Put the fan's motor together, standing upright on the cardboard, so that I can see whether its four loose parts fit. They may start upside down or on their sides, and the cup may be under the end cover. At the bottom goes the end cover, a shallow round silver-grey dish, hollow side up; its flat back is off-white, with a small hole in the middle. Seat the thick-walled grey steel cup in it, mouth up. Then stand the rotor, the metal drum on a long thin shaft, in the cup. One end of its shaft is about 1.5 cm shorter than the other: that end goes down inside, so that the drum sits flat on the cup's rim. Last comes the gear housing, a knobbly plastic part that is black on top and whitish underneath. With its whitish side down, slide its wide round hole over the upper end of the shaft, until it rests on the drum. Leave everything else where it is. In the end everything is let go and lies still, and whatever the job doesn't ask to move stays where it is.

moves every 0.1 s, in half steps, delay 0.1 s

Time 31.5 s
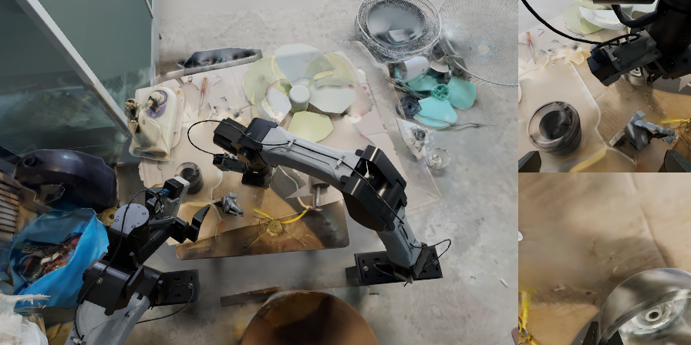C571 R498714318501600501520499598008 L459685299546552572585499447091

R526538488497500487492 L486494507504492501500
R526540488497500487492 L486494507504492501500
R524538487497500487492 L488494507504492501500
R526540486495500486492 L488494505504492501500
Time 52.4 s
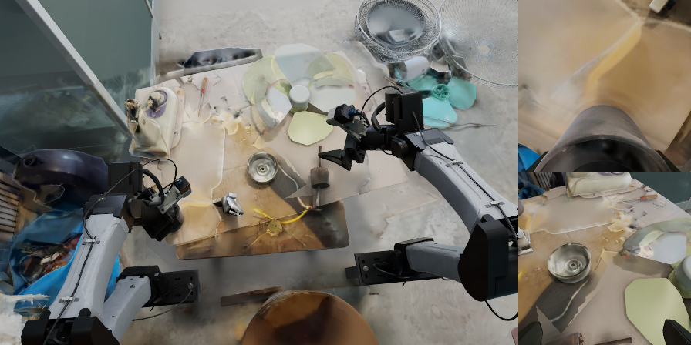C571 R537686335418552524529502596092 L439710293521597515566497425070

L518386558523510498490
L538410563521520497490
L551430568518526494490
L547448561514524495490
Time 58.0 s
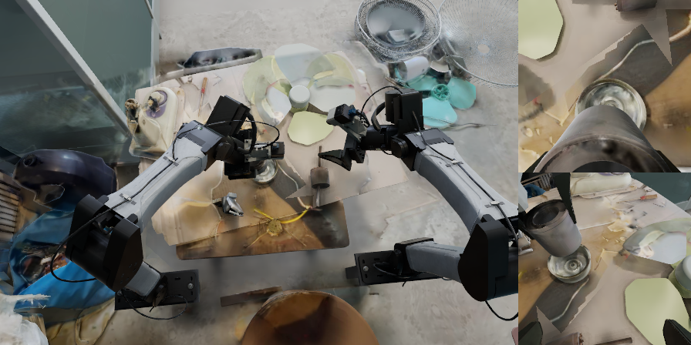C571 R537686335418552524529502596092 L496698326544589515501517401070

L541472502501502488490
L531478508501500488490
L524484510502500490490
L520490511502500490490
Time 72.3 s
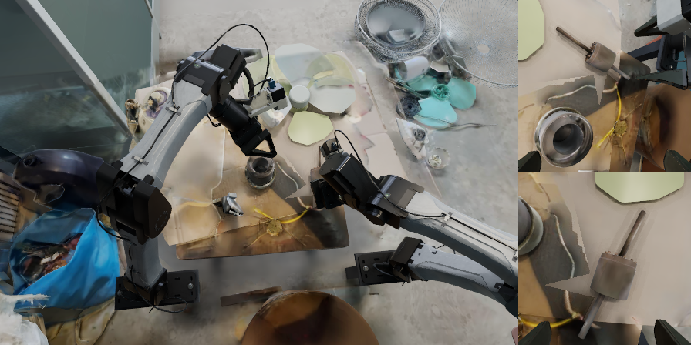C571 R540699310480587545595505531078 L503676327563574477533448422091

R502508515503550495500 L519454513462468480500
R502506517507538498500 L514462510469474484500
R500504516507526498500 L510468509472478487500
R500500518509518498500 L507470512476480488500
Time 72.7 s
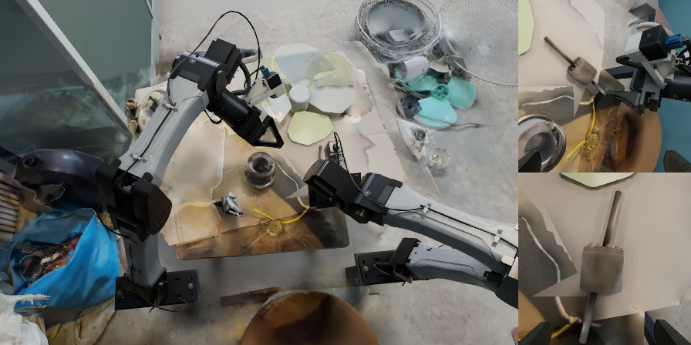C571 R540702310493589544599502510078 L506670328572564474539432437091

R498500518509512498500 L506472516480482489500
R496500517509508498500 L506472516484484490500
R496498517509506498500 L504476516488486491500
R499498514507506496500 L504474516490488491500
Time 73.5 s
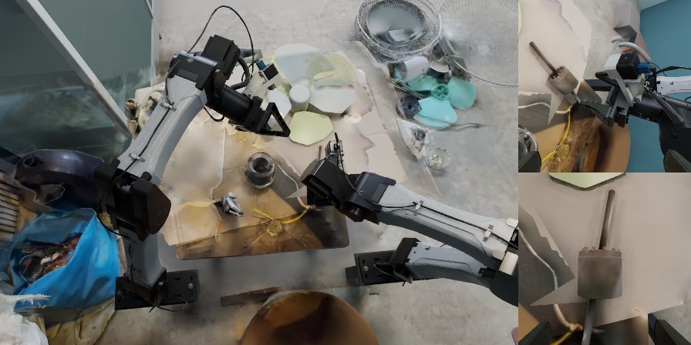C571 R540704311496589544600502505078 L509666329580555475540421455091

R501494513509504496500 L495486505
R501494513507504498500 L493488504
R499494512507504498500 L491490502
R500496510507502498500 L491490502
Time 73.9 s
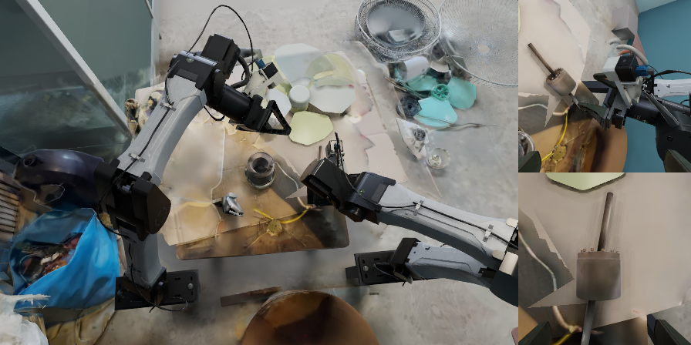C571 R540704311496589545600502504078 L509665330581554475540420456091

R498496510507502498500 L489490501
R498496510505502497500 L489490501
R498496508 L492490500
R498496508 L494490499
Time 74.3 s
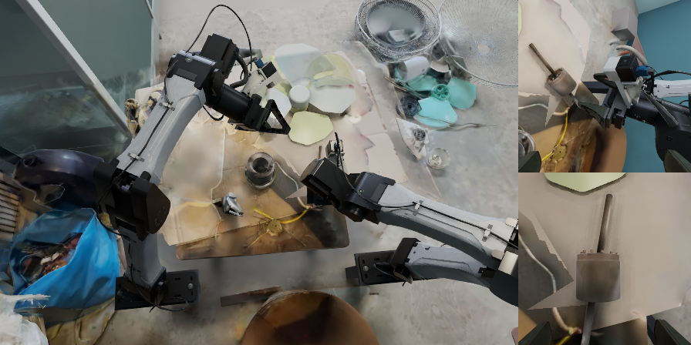C571 R540704311497589546600502504078 L509665330581554476540419457091

R498494508 L494490499
R498494508 L494490499
R498494508 L494490499
R498494508 L494490499
R498494508 L494490499
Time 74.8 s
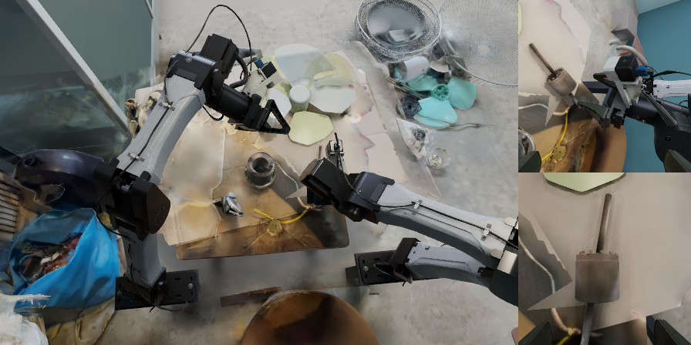C571 R541704312497589546600501504078 L508665330581554476540419457091

R497492505 L494490499
R495494503 L494490499
R495494503 L496490499
R498496501 L497490497
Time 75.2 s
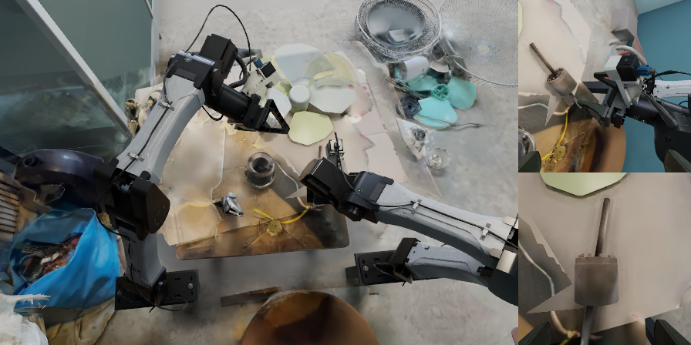C571 R541704312498588547600500503078 L508665330581553476540419457091

R498496501 L497490497
R498496501 L497490497
R498496501 L497490497
R498496501 L497490497
L498490500
L498494500
L498494500
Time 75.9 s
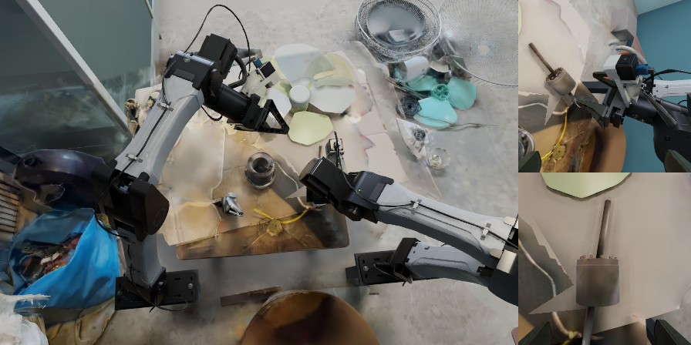C571 R540703312498588547600501503078 L508665330581553476540419457091

L498494500
R496514507502498500500 L498494500
R492528515503498503500 L498494501
R495548521 L498494500
R510566517499498496500 L500494500
R520562509496498491500 L500496500
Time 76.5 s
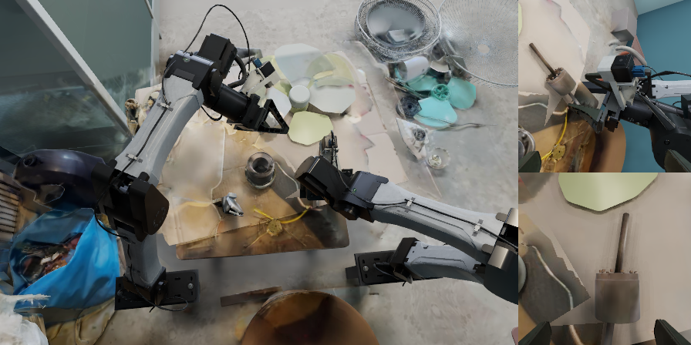C571 R535705316492585551600507504078 L508665330581553476540419457091

R523556506494498490500 L500494500
R519548507494498492500 L500494500
R519548505494498492500 L500494500
R520546501493498494500 L500494500
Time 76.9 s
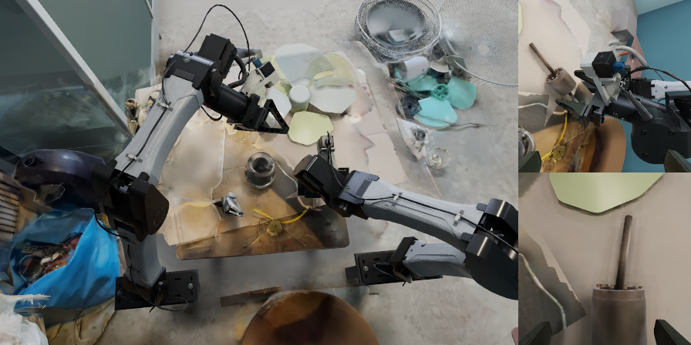C571 R535711319493585552600506504078 L508665330581553476540419457091

R519542499493498494500 L500494500
R519540497491498494500 L500494500
R519540497491498494500 L500494500
R519540497493498496500 L500496500
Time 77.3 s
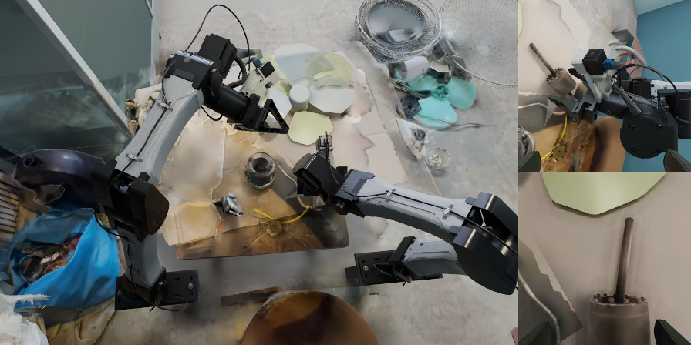C571 R536714321494585552600505503078 L508665330581553476540419457091

R518538494493496496500 L500496500
R519534490491496494500
R519528488491496494500
R517526488493498496500
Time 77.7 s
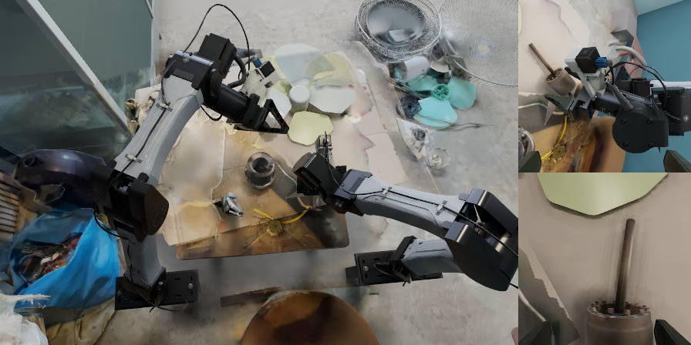C571 R536716322494585552600504504078 L508664330581553476540419457091

R517524490493498496500
R517524488493498496500
R517524488493498496500
R517522488493498496500
R517522488493498496500
R517522488493498496500
R517522488493498496500
R517522488493498496500
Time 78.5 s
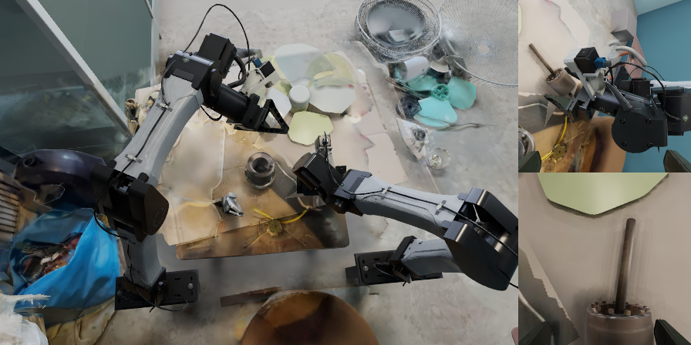C571 R536717322494585552600504504078 L508664330581553476540419456091

R513518491494500499500
R507512496
R502506499
R502504499
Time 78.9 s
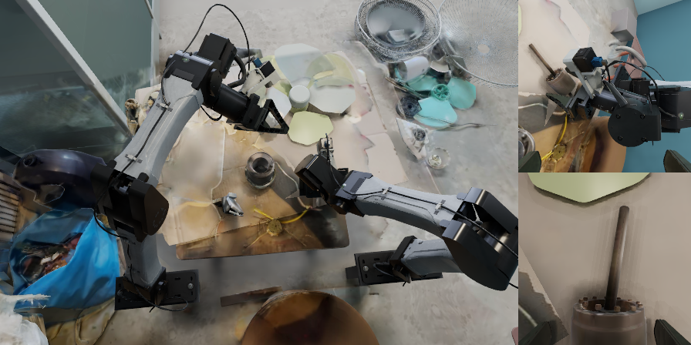C571 R538719321495586550600503504078 L508664330581553476540419456091

R502504499
R502504499
R502504499
R502504499
R502504499
R502504499
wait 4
R502500500500500500460
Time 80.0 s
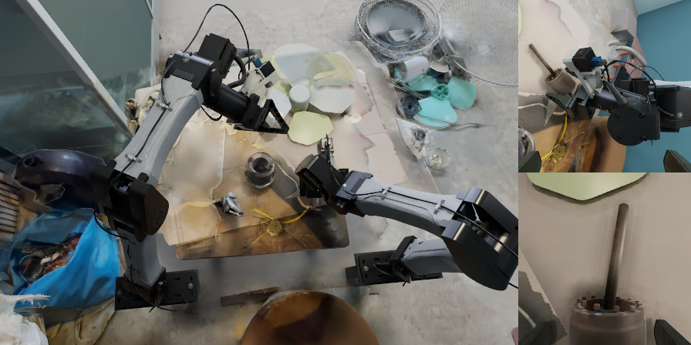C571 R538719321495587550600503504078 L508664330581553476540419456091

R500500500500500500460
R500500500500500500460
R498498500500498500460
R498500500500498500460
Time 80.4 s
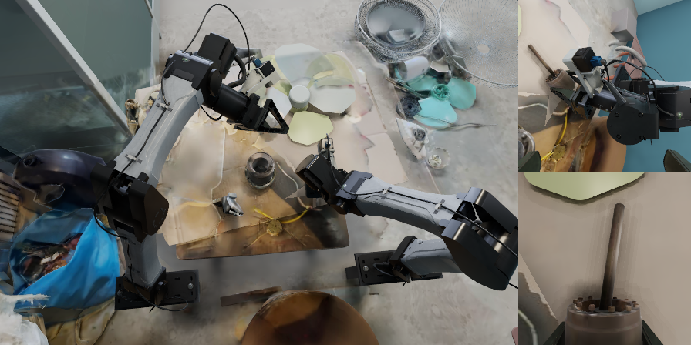C571 R538719321495587550600503504049 L508664330581553476540419456091

R498500500500498500460
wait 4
R498480500
R498460501
R495430503
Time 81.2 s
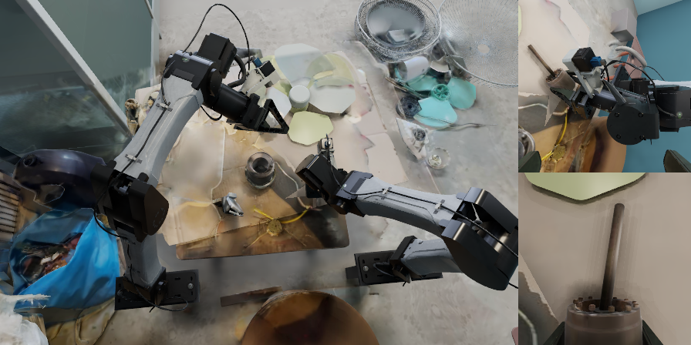C571 R538719320496587549600502505049 L508664330581553476540419456091

R487400509505500505490
R474376522517500515490
R458358535528500521490
R453364531538496522490
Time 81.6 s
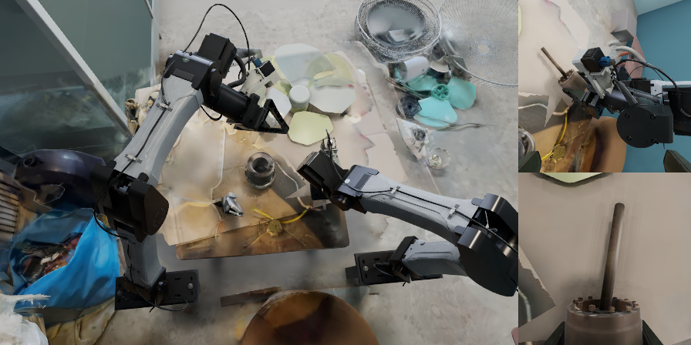C571 R541713317500590543600497506049 L508664330581553476540419456091

R457380524545496519490
R454392517551492517490
R454392519557494518490
R461398515560494517490
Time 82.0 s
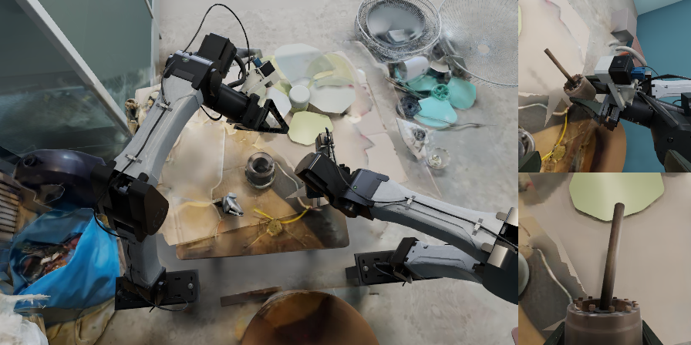C571 R533701318489582556599505513049 L508664330581553476540419456091

R473410510558496515490
R477412509559496513490
R477408509561498513490
R478406507561498513490
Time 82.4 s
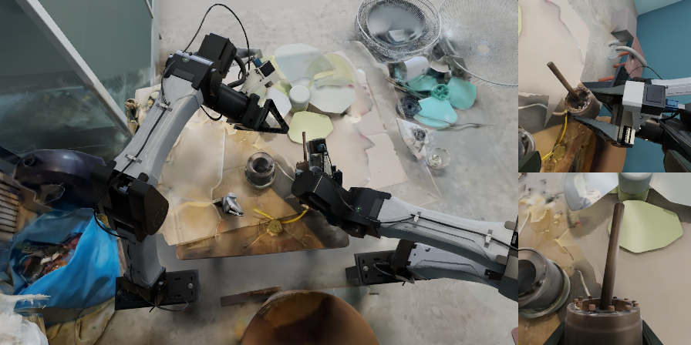C571 R525694318477565572597509523049 L508664330581553476540419456091

R482406506559500513490
R492414506549504510490
R501422504539506508490
R509434506529508507490
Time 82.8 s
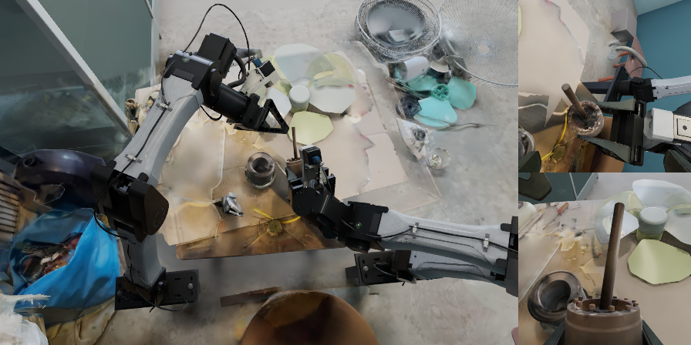C571 R520687317468546583595509531049 L508664330581553476540419456091

R511440507521508507490
R511444507516510508490
R507446504514510512490
R505446503513508514490
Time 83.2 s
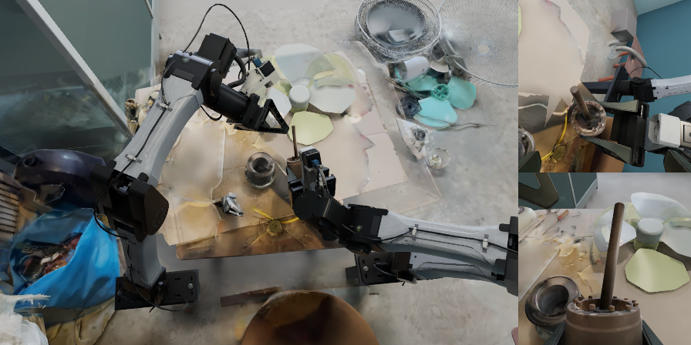C571 R520686318469542585595504532049 L508664330581553476540419456091

R505446503513508514490
R505446503511508513490
R505446503511508513490
R505446503511508515490
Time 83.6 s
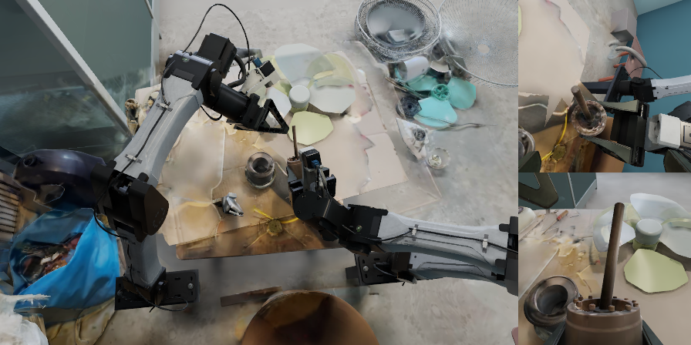C571 R520686318469542586595504532049 L508664330581553476540419456091

R505446503511508515490
R505446503511508515490
R505446505511508515490
R503446503511508513490
R503454505509508513490
R501458504510506511490
R501460504508506510490
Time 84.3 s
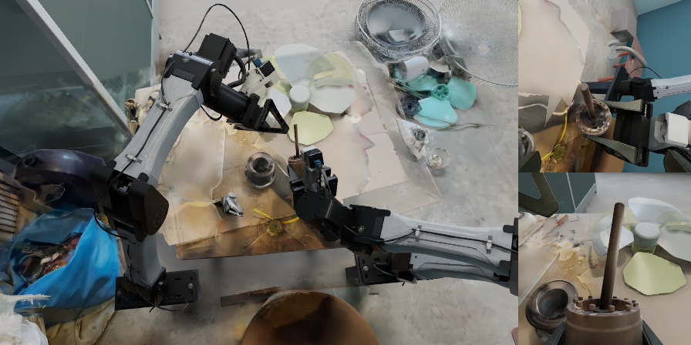C571 R521685318469540586595505531049 L508664330581553476540419456091

R501460504508506510490
R501460504508506510490
R499460504508506510490
R499460504508506510490
R501460504508506510490
R499460504508506510490
R499460504508506510490
R499460504508506510490
R499460504508506510490
R499460504508506510490
R499462504507504512490
R497466503506504510490
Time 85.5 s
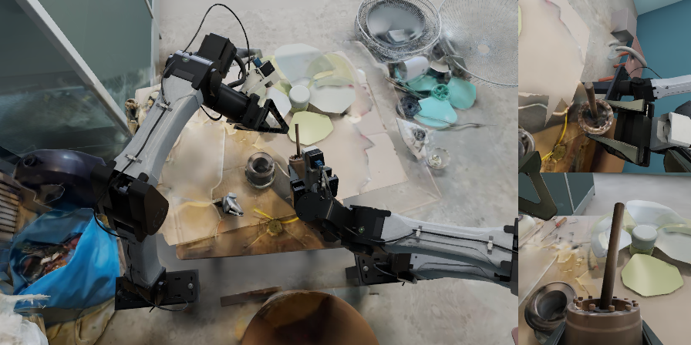C571 R521683318471538587595505530049 L508664330581553476540419456091

R495474503504502507490
R493480502502502507490
R491482502502500507490
R491482502502500507490
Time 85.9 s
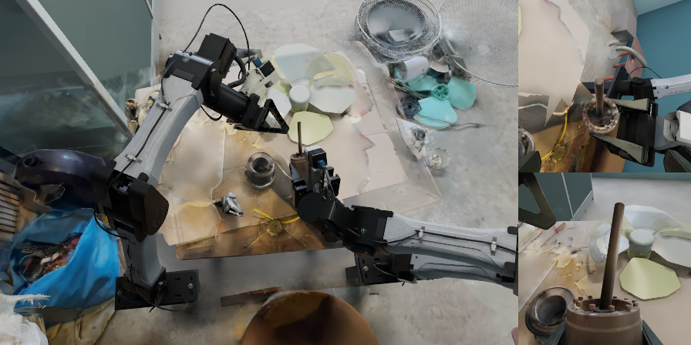C571 R522682318471537588596505529049 L508664330581553476540419456091

R491482502500500506490
R491484502
R491482502500500506490
R491484502
R491484502
R493484502
R493484502
R491484502
R491484502
R493484502
R494486500
R494486500
R493486502
R493486502
R494486500 L509508496500502498460
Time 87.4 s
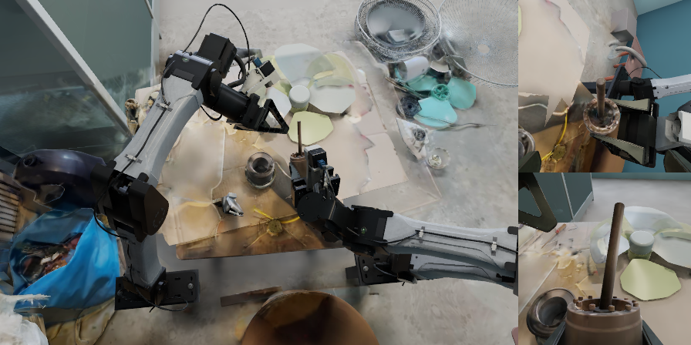C571 R522681318471536589596506529049 L508664330581553476540419456091

R494486500 L518516494501502496460
R493486502 L531528485499502496466
R493486502 L538540472492500498484
R494486500 L546546464487502501493
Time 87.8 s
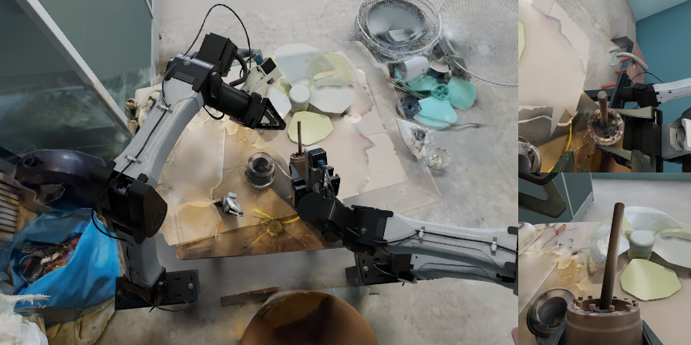C571 R522681318471536589596506529049 L510665332584551480537421450040

R494486500 L545544462485502502500
R493486502 L533536469484500504500
R493486502 L526532471486498505500
R494486500 L523528475488498505500
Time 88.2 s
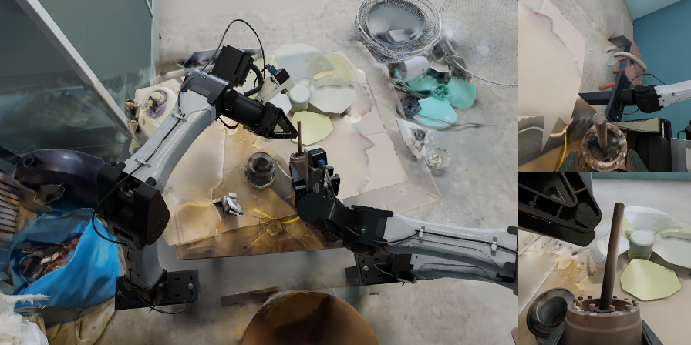C571 R522681318471536589596506529049 L517670330584550479535420451036

R494486500 L520528476488500505500
R493486502 L518528478490500506500
R493486502 L515530481492500506500
R494486500 L516532479490500508500
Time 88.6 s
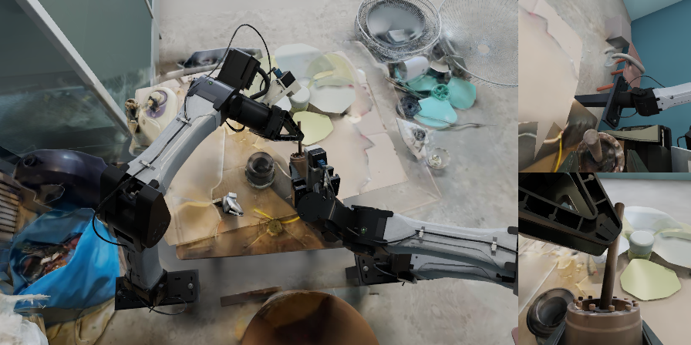C571 R522681318471536589596506529049 L520671328585549478534419452036

R494486500 L516532479492500508500
R493486502 L515534481492500508500
R493486502 L511534482492498508500
R494486500 L505530487492498508500
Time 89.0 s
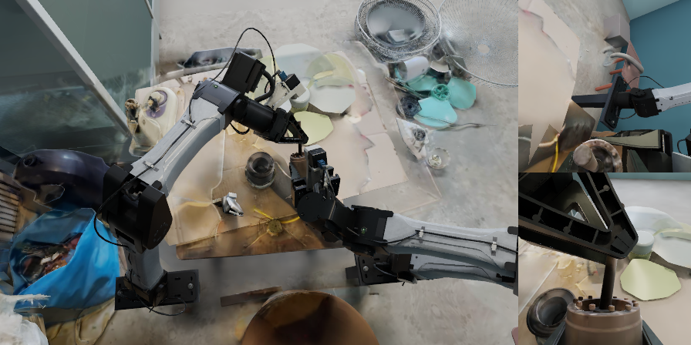C571 R522681318471536589596506529049 L523671327585548478533419452036

R494486500 L501530486492498508500
R493486502 L501526486494500509500
R493486502 L501526488494500509500
R494486500 L501524488496500507500
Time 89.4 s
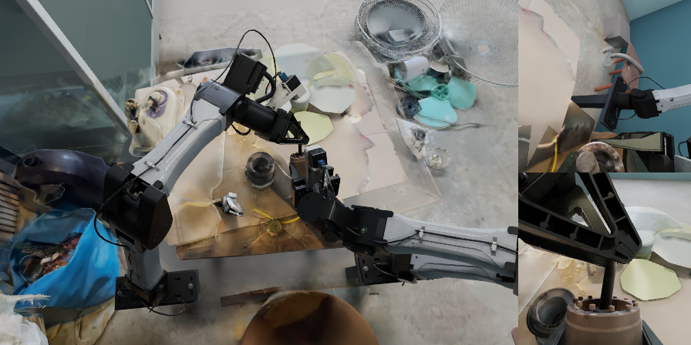C571 R522681318471536589596506529049 L523672327585548478534418453036

R494486500 L501524488496500507500
R493486502 L501524488494500507500
R493486502 L501524488494500509500
R494486500 L501524488496500509500
R494486500 L501524488496500507500
R493486502 L501524488496500507500
R494486500 L501524486494500507500
R494486500 L501524488494500507500
R493486502 L501524488494500507500
R493486502 L501524488496500507500
R494486500 L501524488496500507500
R494486500 L501524486494500507500
R493486502 L501524486494500507500
R493486502 L501524486496500507500
R494486500 L501524488496500507500
R494486500 L501524488494500507500
R493486502 L501524486496500507500
R493486502 L501524488496500507500
R494486500 L501524486494500507500
R493486502 L502534482493500511500
R493486502 L501542478493500513500
R494486500 L502548474490500514500
R494486500 L501542478493500513500
R493486502 L500520490496500507500
R493486502 L500502500500500502500
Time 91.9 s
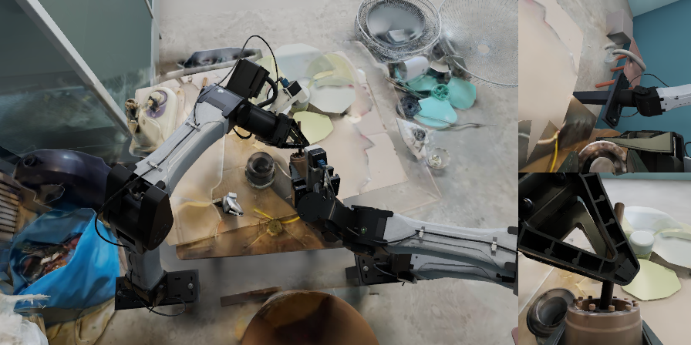C571 R522681318471536589596506529049 L523675325583550476536418455036

R494486500
R494486500
R493486502 L503502497
R493486502 L503502497
R494486500 L501504496
R494486500 L501506496
R493486502 L501506496
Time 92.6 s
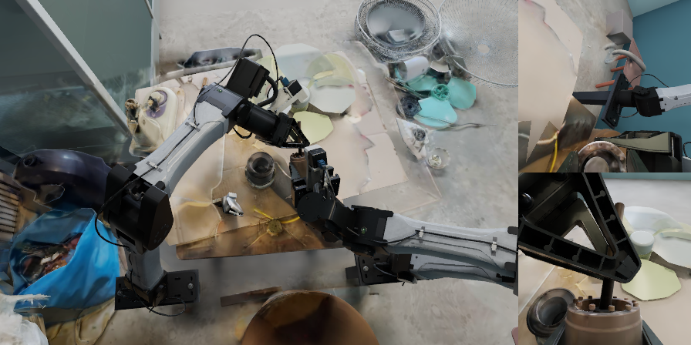C571 R522681318471536589596506529049 L523674326583550476536418455036

R493486502 L501506496
R494486500 L501506496
R494486500 L501506496
R493486502 L501506496
R493486502 L500506498
R494486500 L500506498
R494486500 L500506498
R493486502 L500506498
R493486502 L500506498
R494486500 L500506500
R494486500 L500504500
R493486502 L500504500
R493486502 L500504500
R494486500 L500504502
R494486500 L500504502
R493486502 L501504502
R493486502 L502504500
R494486500 L502504500
R494486500 L500504502500498500463
R493486502 L500504502500498500463
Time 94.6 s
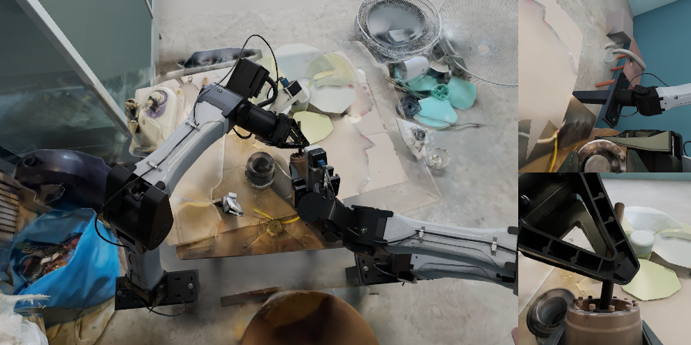C571 R522681318471536589596506529049 L523675325583550476536419455024

R493486502 L500504502500498502489
R491488502 L502502499498500500492
R491488502 L502502499498500500492
R491488502 L502502499498500500492
R491488502
R491488502
R491488502
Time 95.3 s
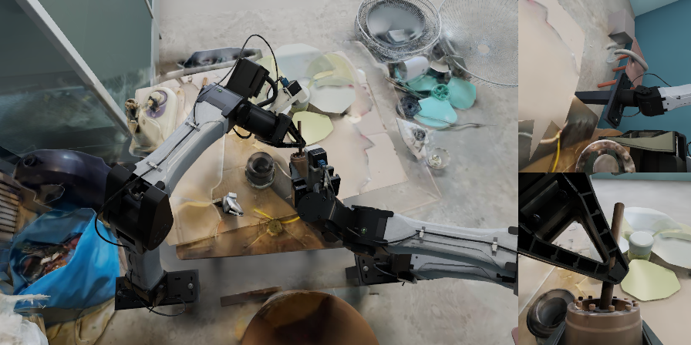C571 R522681318471536589596506529049 L523675326583551477537419454008

R491488502
R493490502
R494490500
R494490500
